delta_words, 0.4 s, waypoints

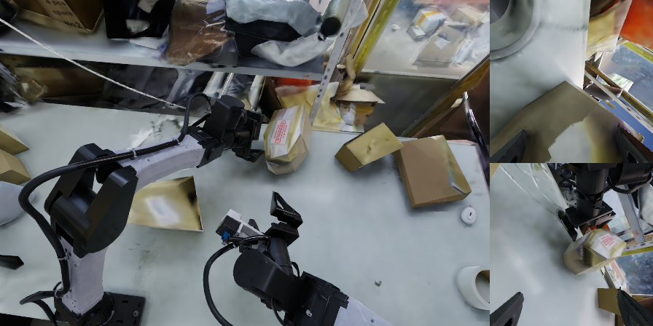R 42 554 137, -11 43 90, 52 -75 42, 91. L 55 634 376, 69 60 40, 16 -67 73, 87. Camera 700, 0 91 42, 100 0 0

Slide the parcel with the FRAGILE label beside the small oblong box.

R left 40 down 10 near 30 tipaway 4 ccw 18 tipright 15 close 4 L right 2 down 9 away 6 ccw 1 tipleft 1 close 1
